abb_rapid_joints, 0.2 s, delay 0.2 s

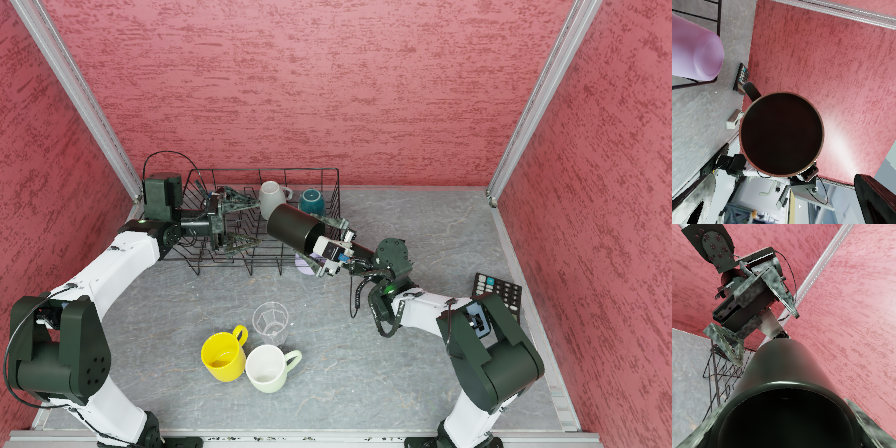R joints 27 97 46 65 -37 -29, 362 -6 266, 41 89 17, 68 -43 59, 79. L joints -5 97 75 -9 76 -71, 385 104 274, 12 -98 -14, 23 -11 97, 98. Camera -107 -58 879, 63 -1 -78, 0 -100 1
T_ROB_R: MoveAbsJ [27.1,97.0,46.1,64.6,-37.4,-29.0], vmax, fine, tool0;
T_ROB_R: g_MoveTo 79.1;
T_ROB_L: MoveAbsJ [-5.4,96.9,74.8,-9.4,76.1,-70.8], vmax, fine, tool0;
T_ROB_L: g_MoveTo 98.3;

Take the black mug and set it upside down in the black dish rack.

T_ROB_R: MoveAbsJ [26.8,96.6,46.1,64.4,-37.4,-29.0], vmax, fine, tool0;
T_ROB_R: g_MoveTo 38.2;
T_ROB_L: MoveAbsJ [-11.5,101.6,74.0,6.1,70.8,-82.4], vmax, fine, tool0;
T_ROB_L: g_MoveTo 98.6;
